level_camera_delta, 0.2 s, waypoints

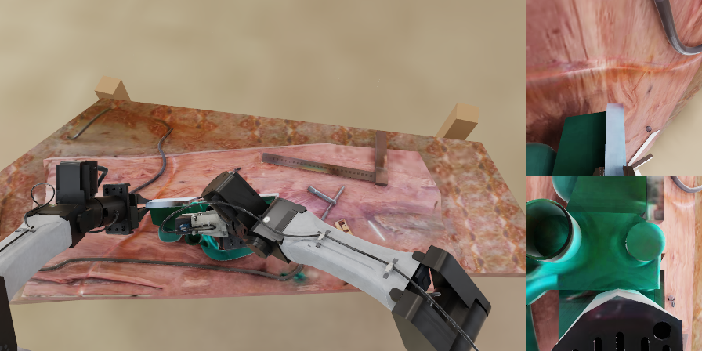R -79 768 317, -38 82 44, -6 -49 87, 54. L -259 821 367, 45 77 46, -6 -49 87, 12. Camera 893, 0 88 47, 100 0 0

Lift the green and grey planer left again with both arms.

R500500500500500500488 L505503504499501499488
